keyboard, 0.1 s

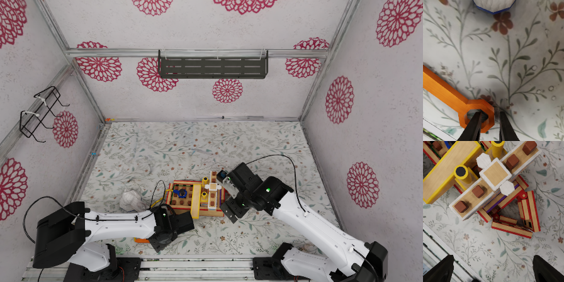R 69 715 308, -28 91 29, 70 -1 71, 91. L -190 876 232, -14 98 14, 75 1 66, 22. Camera 890, -1 77 63, 100 1 0

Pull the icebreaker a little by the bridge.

R> a6 r3 w5 k1 q3 l2 L> d1 r1 x1
